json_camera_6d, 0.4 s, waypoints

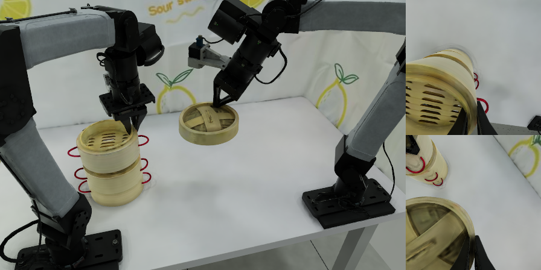R 36 -77 744, -42 58 70, 42 -56 72, 9. L -161 -16 737, -4 73 68, 86 -32 39, 14. Camera 595, 0 -80 -60
{"right": {"position": [0.036, -0.077, 0.744], "rotation": [-0.804, -0.594, 0.012, 0.422, -0.557, 0.716], "gripper": 0.009}, "left": {"position": [-0.161, -0.016, 0.737], "rotation": [-0.506, -0.602, 0.618, 0.862, -0.321, 0.392], "gripper": 0.014}}

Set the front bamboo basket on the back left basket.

{"right": {"position": [0.031, -0.083, 0.742], "rotation": [-0.791, -0.611, -0.006, 0.422, -0.554, 0.718], "gripper": 0.000}, "left": {"position": [-0.162, -0.016, 0.742], "rotation": [-0.533, -0.610, 0.586, 0.844, -0.341, 0.413], "gripper": 0.001}}
